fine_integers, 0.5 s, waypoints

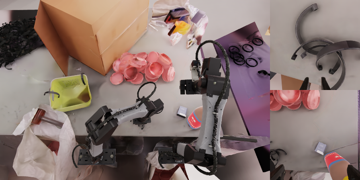R 271 -268 319, 48 2 -88, 3 -100 -1, 93. L 189 -14 61, 7 21 -98, 12 -97 -20, 19. Camera -100 -12 974, 48 2 -88, -1 -100 -2
27059,-26775,31892,-30309,-422,-7707,9320,18908,-1362,6057,-29307,-1703,-1189,1891

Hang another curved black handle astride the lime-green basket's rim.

27062,-26778,31908,-30308,-422,-7717,9320,19505,-1028,2779,-29436,-1992,-1496,1872
